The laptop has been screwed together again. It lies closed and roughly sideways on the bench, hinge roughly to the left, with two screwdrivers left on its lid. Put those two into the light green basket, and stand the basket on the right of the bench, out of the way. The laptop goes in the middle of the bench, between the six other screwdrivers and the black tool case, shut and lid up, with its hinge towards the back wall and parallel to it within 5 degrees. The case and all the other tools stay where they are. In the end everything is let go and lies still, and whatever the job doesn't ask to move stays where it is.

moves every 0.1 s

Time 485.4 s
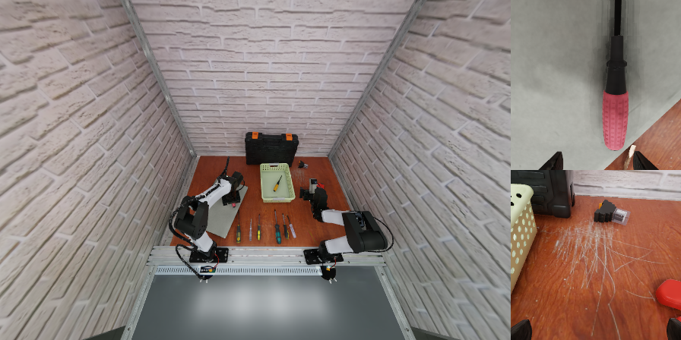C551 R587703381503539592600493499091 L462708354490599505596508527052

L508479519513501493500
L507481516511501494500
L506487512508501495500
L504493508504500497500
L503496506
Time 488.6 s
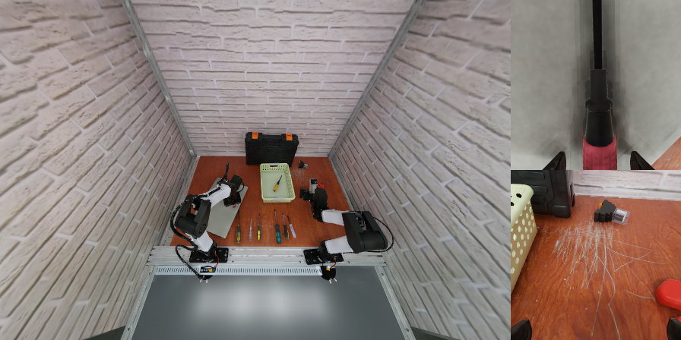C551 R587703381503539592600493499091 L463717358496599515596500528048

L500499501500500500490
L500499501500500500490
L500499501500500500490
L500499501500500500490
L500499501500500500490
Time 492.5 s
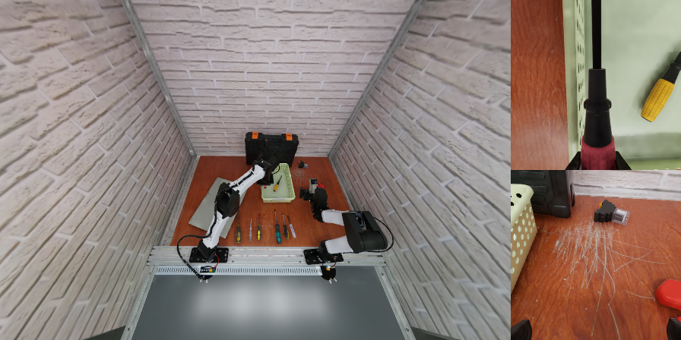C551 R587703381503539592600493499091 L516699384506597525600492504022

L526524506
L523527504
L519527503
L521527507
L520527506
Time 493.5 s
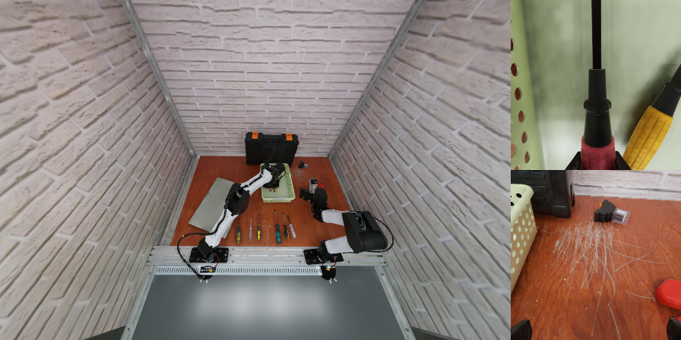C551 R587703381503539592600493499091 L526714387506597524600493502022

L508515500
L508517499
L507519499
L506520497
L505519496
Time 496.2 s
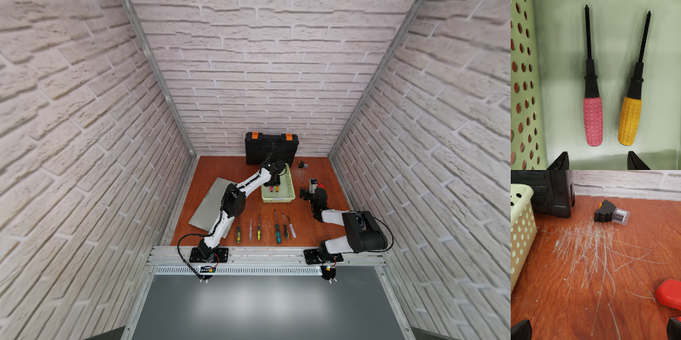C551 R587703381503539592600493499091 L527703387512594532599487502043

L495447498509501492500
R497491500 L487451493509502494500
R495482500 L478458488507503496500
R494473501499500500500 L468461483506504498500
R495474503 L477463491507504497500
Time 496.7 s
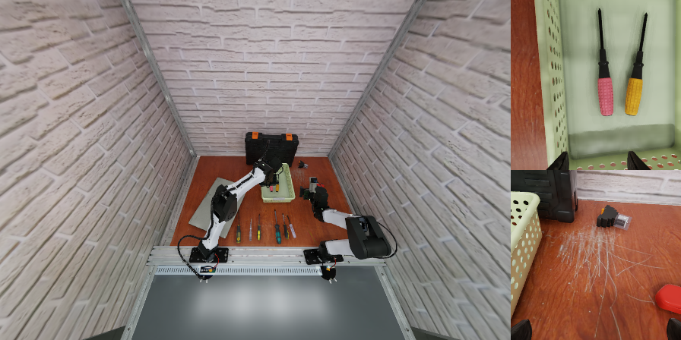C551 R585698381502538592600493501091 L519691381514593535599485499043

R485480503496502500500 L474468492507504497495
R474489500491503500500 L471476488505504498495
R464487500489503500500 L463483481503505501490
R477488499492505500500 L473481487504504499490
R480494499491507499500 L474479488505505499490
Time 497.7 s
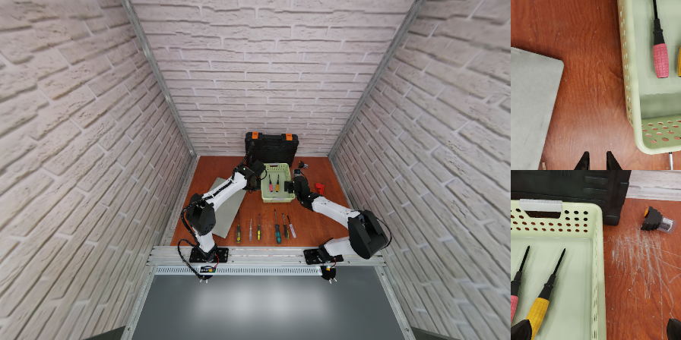C551 R559690384501553585600494502091 L495686368509594534600493494010

R467504502489507498500 L464489477502506502494
R474504500491505498500 L471488482502505500495
R477505499491506498460 L471488482502505501496
R476507498490507497460 L469491479501506501500
R466505500490506497475 L462494474500506503500
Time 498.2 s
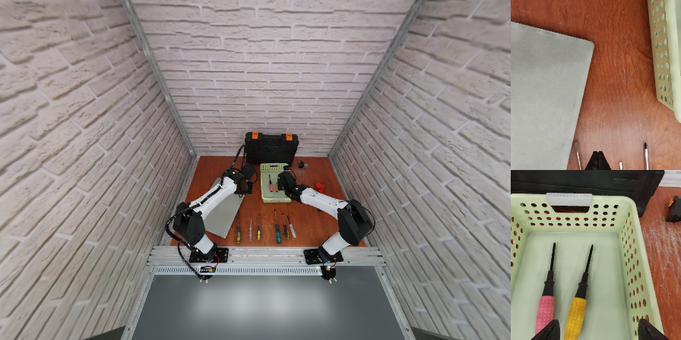C551 R545690386503561579600494501053 L484685362506594533600497491000

R474505498491505497500 L470492479500505501500
R477506497491506497500 L471492479500506501505
R477507497490506496500 L470494478500506502500
R468505499490506496500 L463496473499507503500
R475506496491504496500 L471494477500506501500
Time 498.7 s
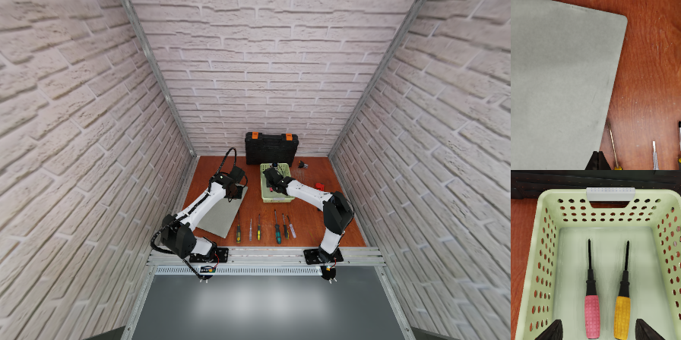C551 R527690389503569573600496500049 L469684354501595531599503488000

R477509495490505495500 L472494477500506501500
R478510496489505495500 L471497476499507502500
R469510498489505495500 L465499472499507502500
R477511494491504495500 L472498476499506501500
R485517491491503494500 L473497476500507501500
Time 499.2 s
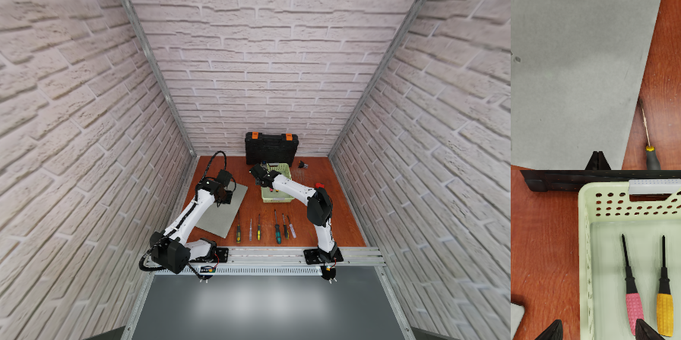C551 R513691390505575566600495498049 L455683347498595530599507485000

R493521491491503494500 L472498476499508502500
R490522495492503495500 L466500472498508503500
R492519495494502496500 L475499477499507502500
R496514493495501496500 L476499476499508502500
R501509492496501497500 L474501476499509502500
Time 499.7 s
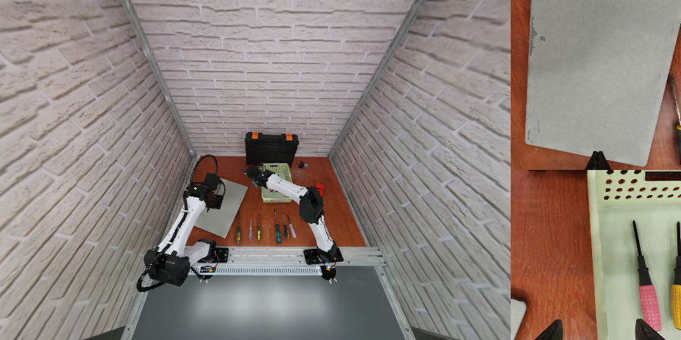C551 R509697390508578562600493496049 L444682340494596528598511482000

R503504495497501497500 L467501472499508503500
R502504496498501498500 L477500478500508501500
R502504496498501497500 L479500478500510502500
R502505496498501497500 L477502478499511502500
R501504497 L470502474499510502500
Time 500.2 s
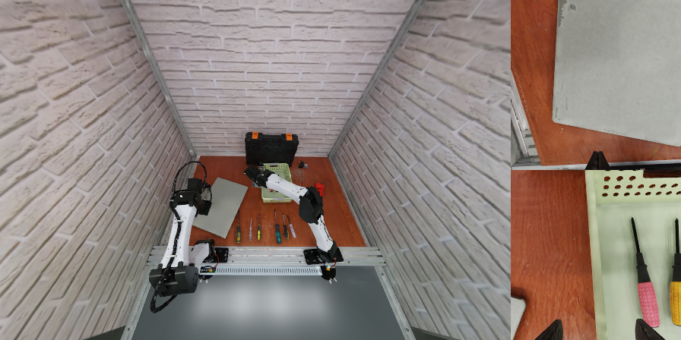C551 R509696389509579561600492496049 L430682332489596526597516481000

R502504497 L480501480500510501500
R502502499 L482502481500512501500
L481504481500513502500
L473505477501511502500
L483503484502512502500
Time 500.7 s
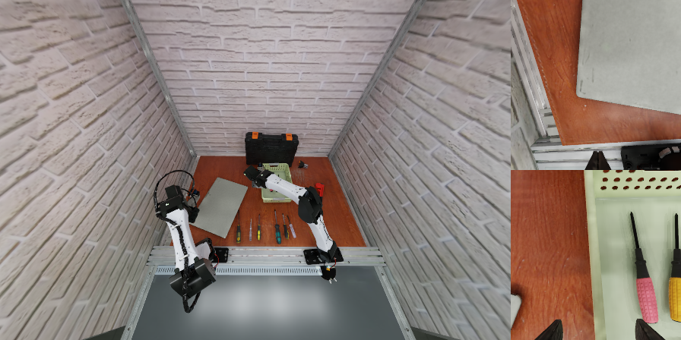C551 R509698388510580559599490496049 L414683322485597521596520480000

L487511488502513502500
L487520490503514502500
L480527487503511502500
L485518495505510503500
L491521505507511504500
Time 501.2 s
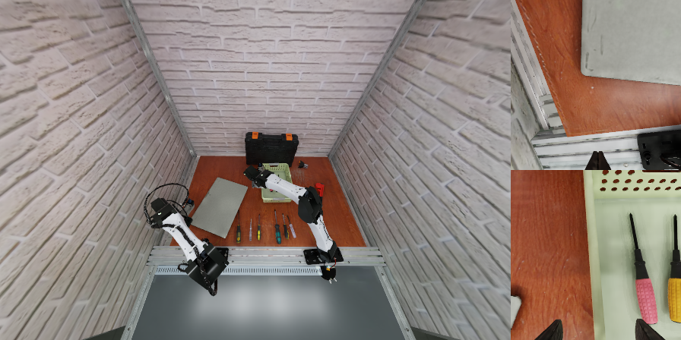C551 R509697388511580559599490495049 L407691314486597517595519474000

L496526509507510504500
L497531508507508503500
L496525508508505503500
L495514510509504504500
L496511511509504504500
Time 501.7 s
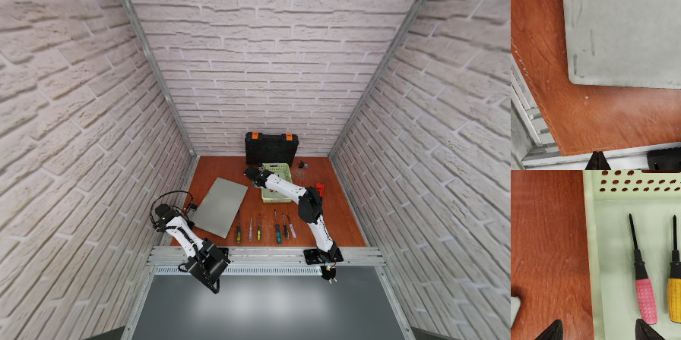C551 R509697388511580560599490495049 L406703313486597518593519468000

L498510511508503503500
L500511509507503502500
L500509509507503501500
L500508508507503501500
L501508508507502501500
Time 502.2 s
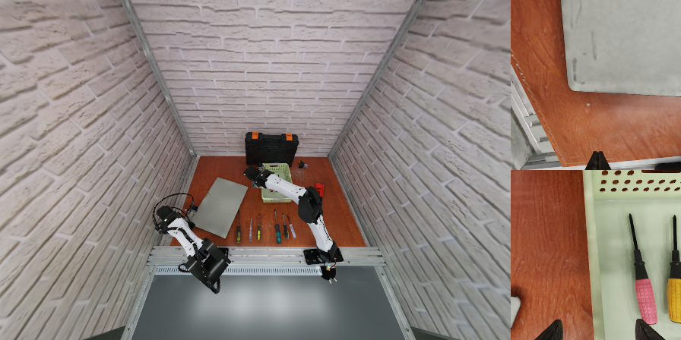C551 R509697388511580560599490495049 L406707314485597519592521468000

L502508508507502501500
L502508508506502501500
L502505508506502501500
L502502508506502501500
L502500508506502501500
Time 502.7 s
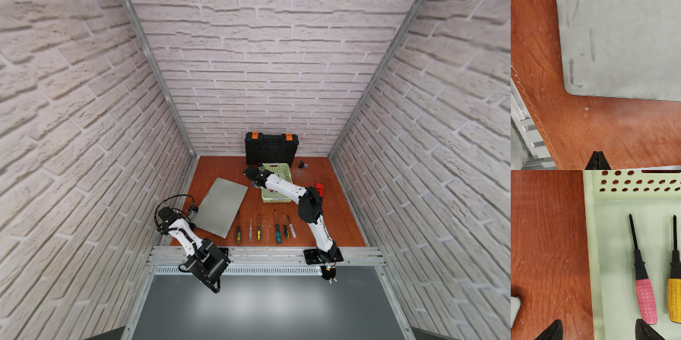C551 R509697388511580560599490495049 L405709314484597520592521468000

L502500507506502500500
L503500507506502500500
L503500506505502500500
L502499505504502500500
L501499503
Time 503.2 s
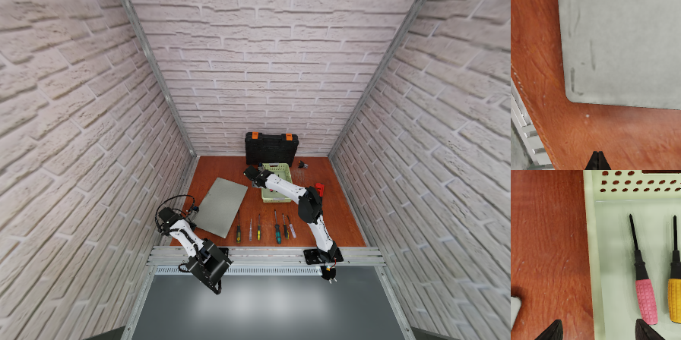C551 R509697388511579560599490495049 L406709315485596524592523468000

hold
hold
hold
hold
hold
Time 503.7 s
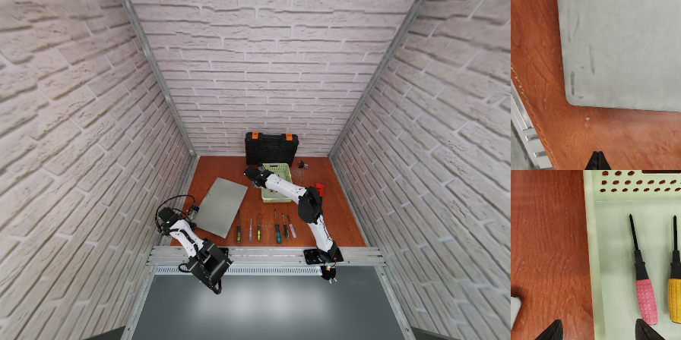C551 R509697388511579560599490495049 L406709316485596525591523467000

R501510507
R502518512501500501500
R502519512
R504521512
R505521511
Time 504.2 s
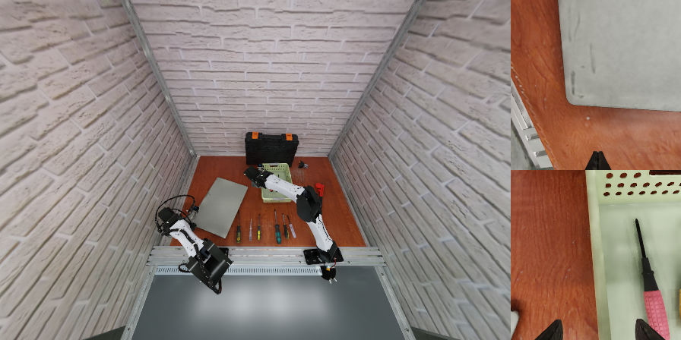C551 R509701392510578562600492495049 L406709316485596525592523467000

R504521510500499499500
R504520507
R504518506
R504515505
R505515505
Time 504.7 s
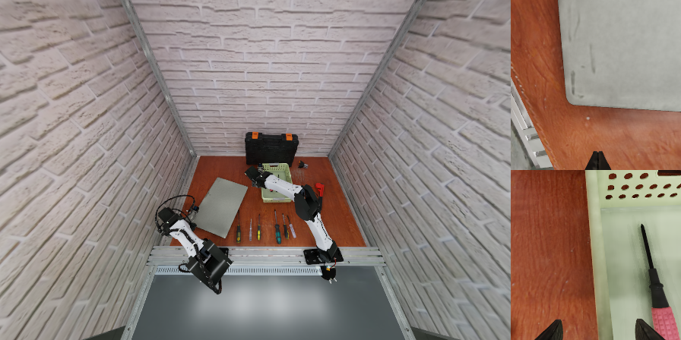C551 R509705396510577563600492495049 L406709316485596525592523467000

R505515504
R505517503498499499500
R505515501497498499500
R504513499497498499500
R503510498497499499500
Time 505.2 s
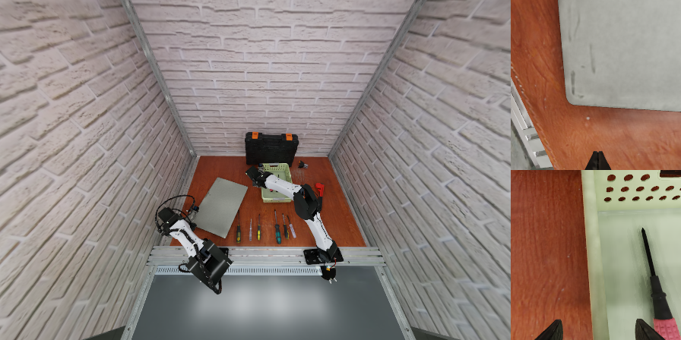C551 R510707398510577563600492495049 L406709316485596525592523467000

R502510497497499499500
R502510497497499499500
R502509497497499499460
R502507497497499500460
R502506497498499500471
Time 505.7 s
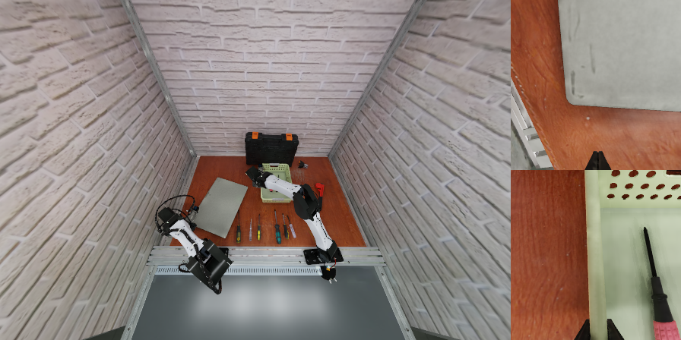C551 R510709398510577563599491496009 L406709316485596525592523467000

R502505497498499500491
R502505497498500500492
R502505497498500500492
R502505497498500500492
R502505497
R502505497
R502505497
R502505497
R502505497
R502505497
R502505497
R502505497
R503495496
R505486494
R507468493499501501492
R510450491500500503492
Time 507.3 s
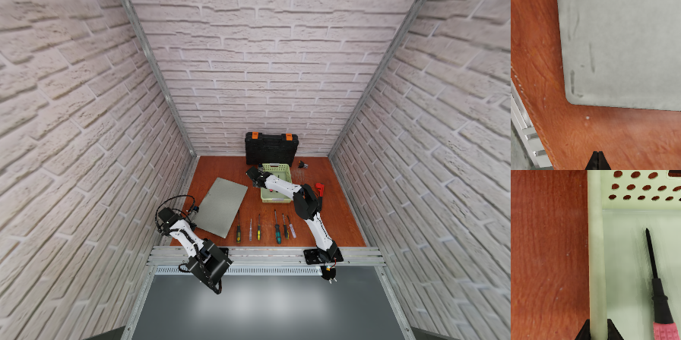C551 R510709398509577563599490497009 L406709316485596525592523467000

R524433492502500505492
R537418494505500506492
R532425499508501506492
R535439504509500503492
R535460505508499502492
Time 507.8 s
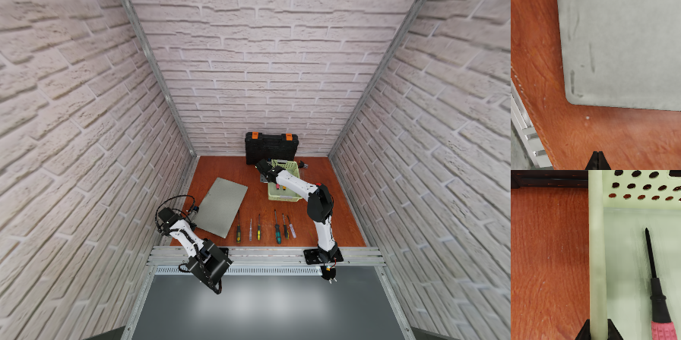C551 R521694395507579561600496495009 L406709316485596525592523467000

R537475503506498500492
R540475505507498500492
R539467510510498501492
R536462511511497502492
R536461512512497502492
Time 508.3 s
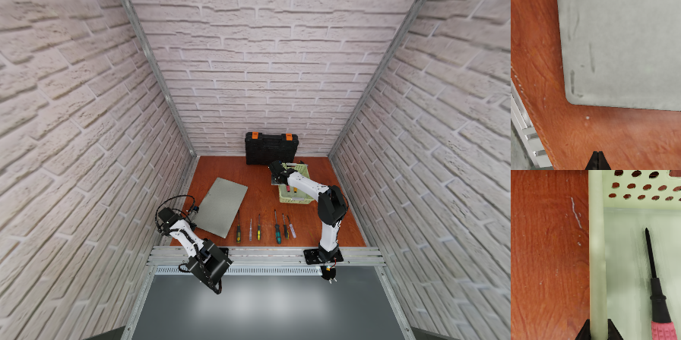C551 R539699393509582556600492495009 L406709316485596525592523467000

R537463511511497502492
R537467510511497501492
R537468511511497501492
R537468511511497501492
R535467512511497501492
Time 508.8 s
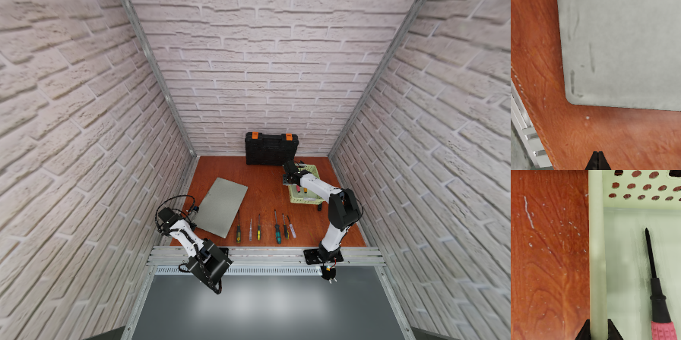C551 R556699393509583555600493495009 L406709316485596525592523467000

R537467513511497500492
R537469513511497500492
R537470513510496499492
R537473515510496499492
R537475516509496499492
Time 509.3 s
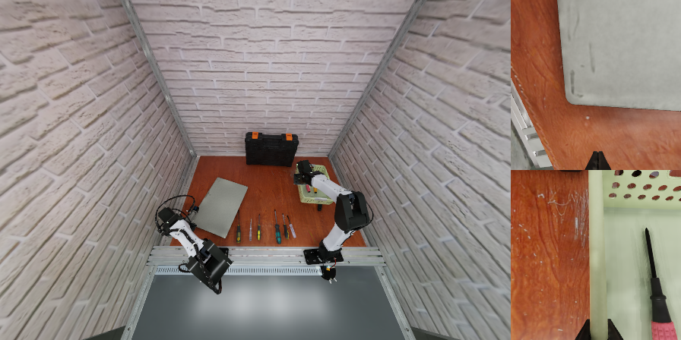C551 R574701394509584554600493494009 L406709316485596525592523467000

R537477517509496499492
R536479521508497499492
R535481524507497499492
R532483526506497498492
R530486534506497498492
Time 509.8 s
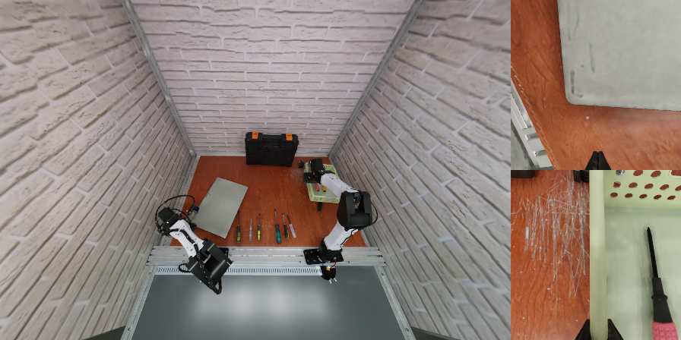C551 R592702398509584553600493493009 L406709316485596525592523467000

R529488539505497498492
R522488534505497498492
R520490536504497498492
R518492538503498499492
R515491535503498499492
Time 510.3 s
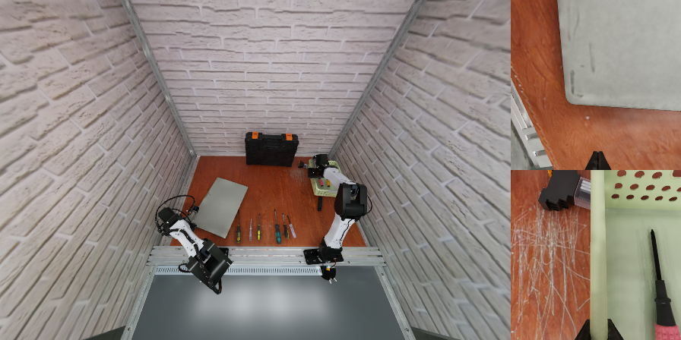C551 R601704410510584553599493493009 L406709316485596525592523467000

R514493537503498499492
R513494538501498498492
R510493534
R507491536
R505489532502499499492
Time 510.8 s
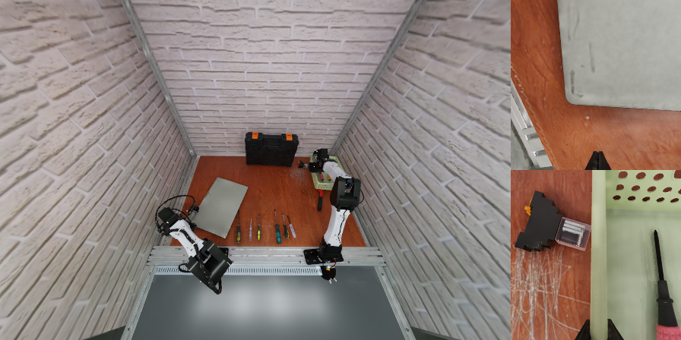C551 R606706423510584554599492493009 L406709316485596525592523467000

R504489532
R504487528503499499492
R504484523504499499492
R504483521504499499492
R503482518505499498492
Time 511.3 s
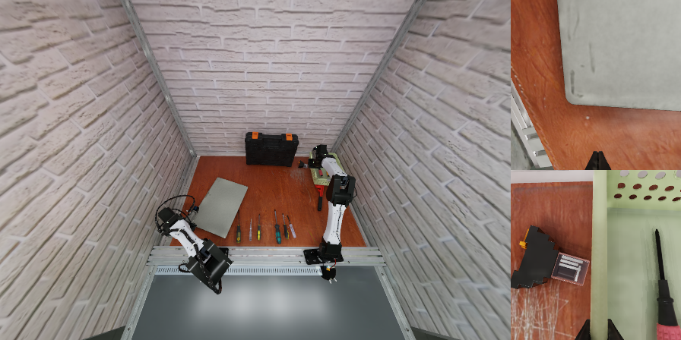C551 R607706432510583554599493493009 L406709316485596525592523467000

R502477521507499498492
R502471525509499498492
R501472523509499498492
R501472518509499498492
R502473512508500497492
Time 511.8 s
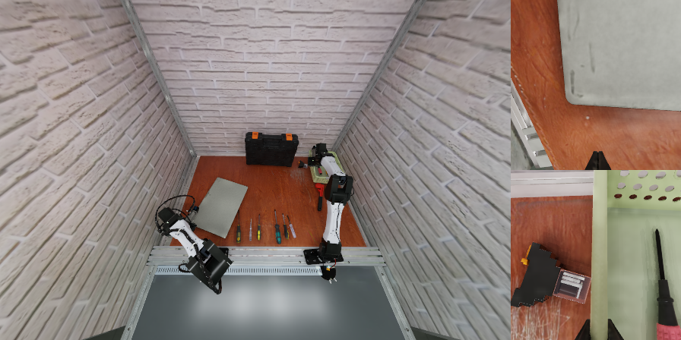C551 R607706436509583555600494493009 L406709316485596525592523467000

R501473511508500497492
R501473511508500497492
R501473511508500497492
R501473511507500497492
R502474511507500498492
R503478509506500498492
R503489503503500498492
R501495500
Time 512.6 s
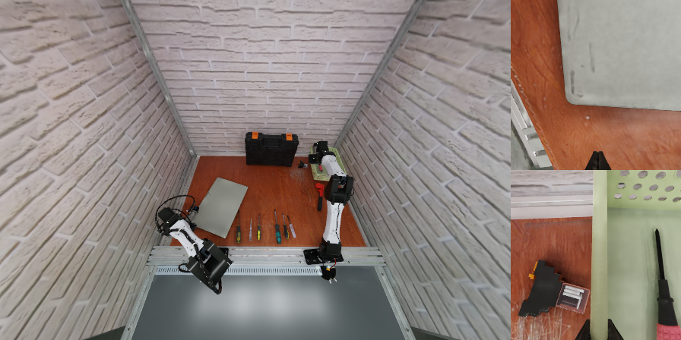C551 R608701439510579560599493493009 L406709316485596525592523467000

R501496499
R501496499
R501496499
R500496499
R500496499
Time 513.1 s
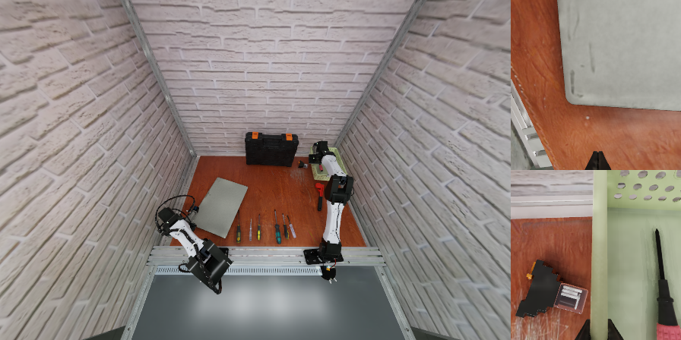C551 R608701439511579560599492493009 L406709316485596525592523467000

R499496499
R500496500
R500497500
hold
hold
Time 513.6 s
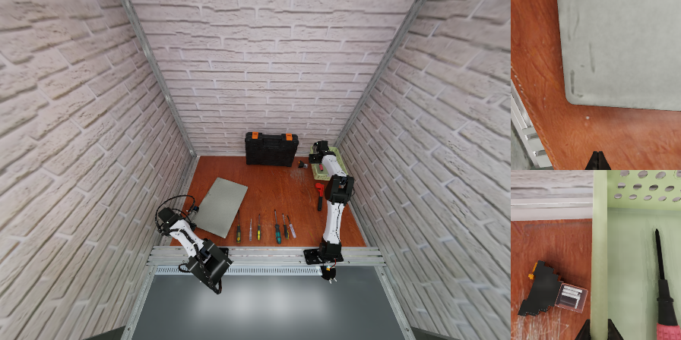C551 R608700439511579561599492493009 L406709316485596525592523467000

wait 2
R500507500500498500492
R499512500500495500492
R499517500500494500492
R498516502500495501492
R499512503501496501492
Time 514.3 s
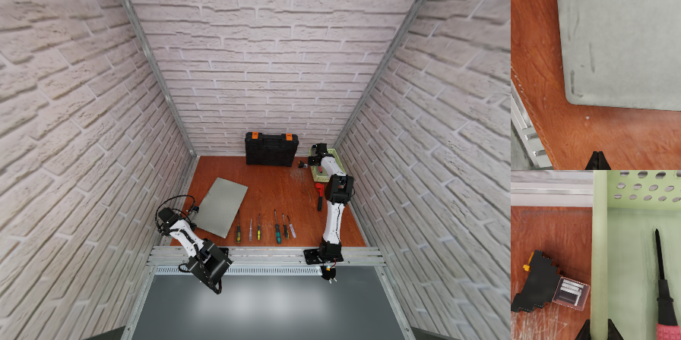C551 R608705438509580560600491497009 L406709316485596525592523467000

R500509504502498502492
R500512503
R500512502
R500511502
R501510503
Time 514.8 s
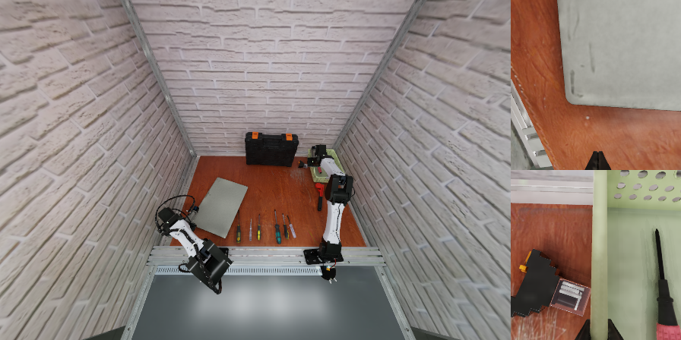C551 R607708438509579561600491498009 L406709316485596525592523467000

R501510502
R500509502
R500509501
R500508501
R500508501
